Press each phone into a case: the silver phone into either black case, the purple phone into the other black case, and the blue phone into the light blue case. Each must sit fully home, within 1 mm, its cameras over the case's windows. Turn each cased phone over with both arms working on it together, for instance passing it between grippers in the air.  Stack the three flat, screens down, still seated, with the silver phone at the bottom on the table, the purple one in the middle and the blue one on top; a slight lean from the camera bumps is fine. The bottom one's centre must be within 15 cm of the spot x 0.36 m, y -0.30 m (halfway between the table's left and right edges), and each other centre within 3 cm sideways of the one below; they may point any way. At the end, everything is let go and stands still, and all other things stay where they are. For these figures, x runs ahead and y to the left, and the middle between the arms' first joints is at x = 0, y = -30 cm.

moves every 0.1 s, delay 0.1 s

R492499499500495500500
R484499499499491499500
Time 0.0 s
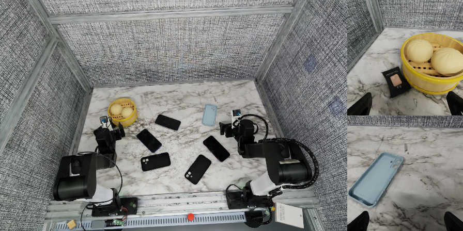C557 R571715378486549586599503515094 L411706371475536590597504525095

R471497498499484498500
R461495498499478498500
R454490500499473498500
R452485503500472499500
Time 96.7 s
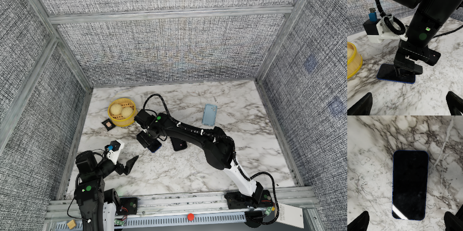C557 R463711355470592524570504572094 L448687327557537573579500439094

R509513498499503491500
R511513498499503492500
R510511498500502493500
R509511499500502493500
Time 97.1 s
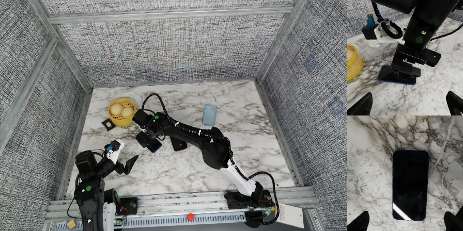C557 R463711355472593523570504571094 L448686327557537574579501439094

R509511499500502493500
R507510499500502494500
R505507500500502496500
R502502501
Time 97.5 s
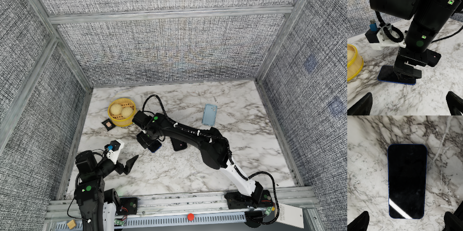C557 R465715354478595523571500570094 L448686327557537574579500439094

R500498501
R499497501
hold
hold
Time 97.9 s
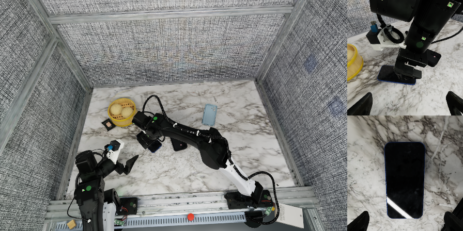C557 R466714355479595524572499569094 L448686327557537574579500439094

R493506506
R486513513
R488513511
R495521507
R502522502
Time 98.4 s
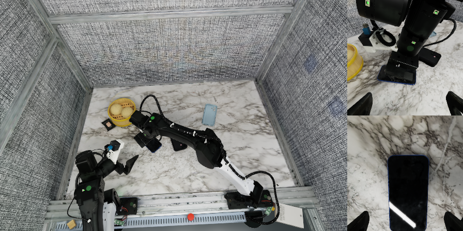C557 R461718357478594524572499569094 L448686327557537574579500439094

R500521503
R499522504
R500524503
R501524502
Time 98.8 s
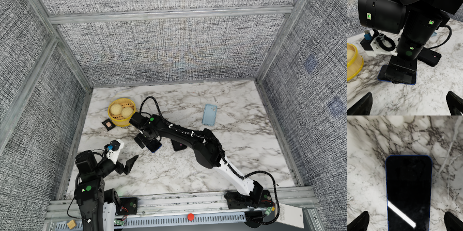C557 R460721358477594524572499569094 L448686328557537574579500439094

R501522502
R501517502
R501517502
R502518501
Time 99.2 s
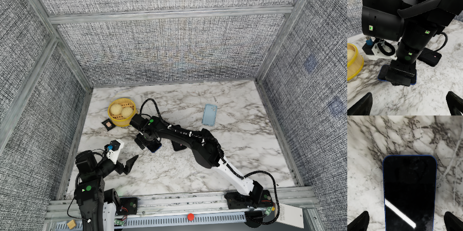C557 R460724358477594524572499569094 L448686328556537574579500439094

R502519500
R503517500
R503514500
R503512500
